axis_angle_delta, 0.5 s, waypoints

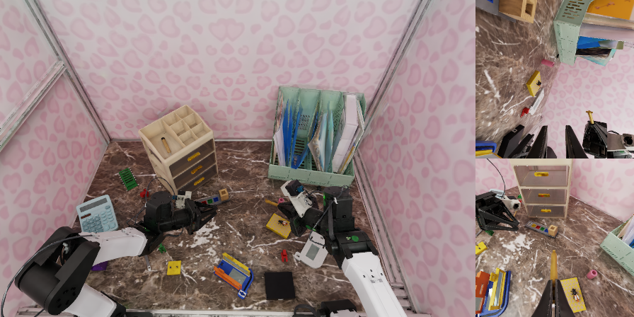R 274 -176 225, 59 65 -48, 73 -68 -3, 5. L 306 39 139, 41 -85 -31, 34 -18 92, 20. Camera -103 -57 912, 63 2 -77, 1 -100 -1

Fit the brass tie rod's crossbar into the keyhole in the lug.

right position: -5.3 -5.0 1.9; rotation: -0.44 0.28 0.85 20.4; gripper: 0.0
left position: -0.3 -1.8 0.3; rotation: 0.18 -0.66 -0.73 21.4; gripper: 2.1
